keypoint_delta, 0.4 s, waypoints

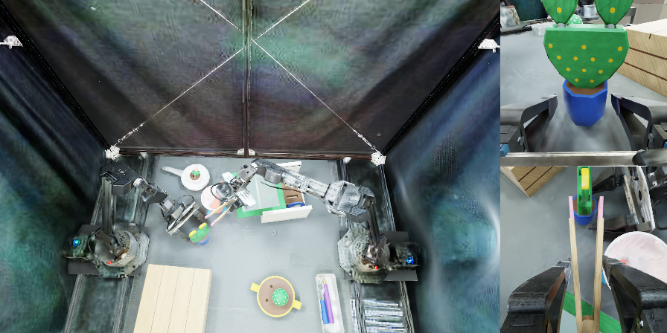R -71 1063 343, -51 75 -42, -64 -1 77, 31. L -171 1190 272, 73 20 -65, -67 1 -75, 65. Camera 1220, 2 90 43, 100 -2 0

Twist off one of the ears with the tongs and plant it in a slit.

R499499501498501503504501496 L500500499516499518483500482
